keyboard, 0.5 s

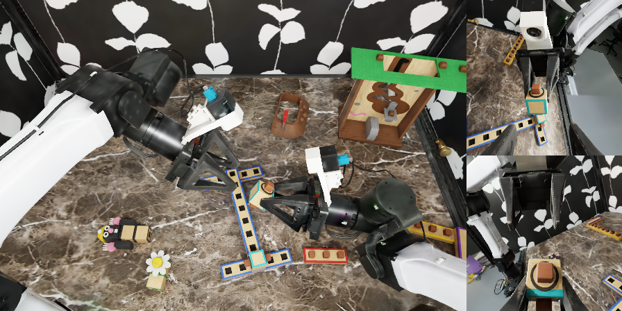R 59 483 216, -98 -7 18, 13 45 88, 31. L -9 430 235, 83 47 -28, -11 -36 -93, 55. Camera 712, -1 85 53, 100 1 0

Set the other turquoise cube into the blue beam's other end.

R> r1 i1 x31
